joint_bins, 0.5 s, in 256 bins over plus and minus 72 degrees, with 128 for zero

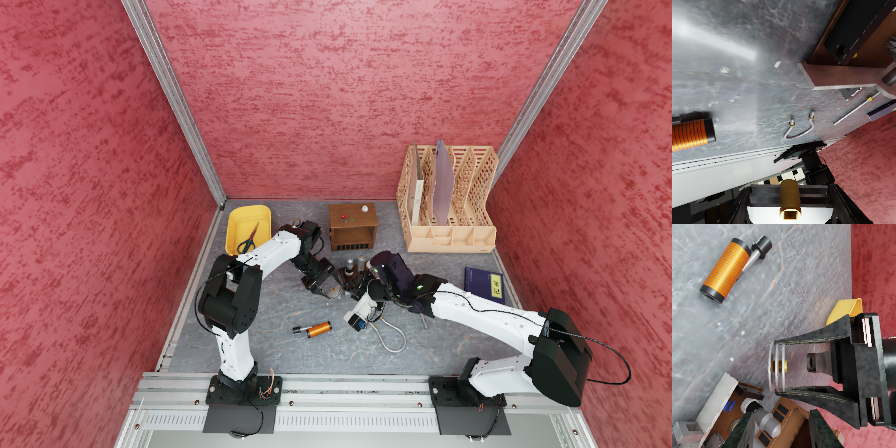R joints 49 81 53 -17 -13 -100, 228 15 160, 29 67 -69, 30 62 73, 37. L joints -24 106 77 -62 43 -57, 257 66 110, -30 -61 -74, 61 -71 34, 52. Camera -119 63 891, 63 -1 -77, 0 -100 1

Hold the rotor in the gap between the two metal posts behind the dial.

128 128 128 128 128 128 101 128 128 128 128 128 128 132
